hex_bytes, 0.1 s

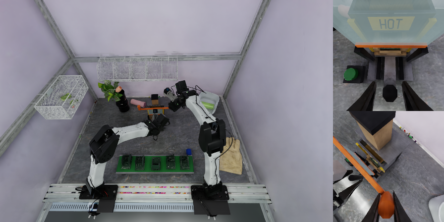R 16 692 604, -45 80 40, 67 1 74, 18. L -88 805 537, -7 71 70, 100 3 6, 49. Camera 884, -1 77 63, 100 2 0

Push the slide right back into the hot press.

7A17F083F80B7F580FFFF7F47E07A781F7E4819753
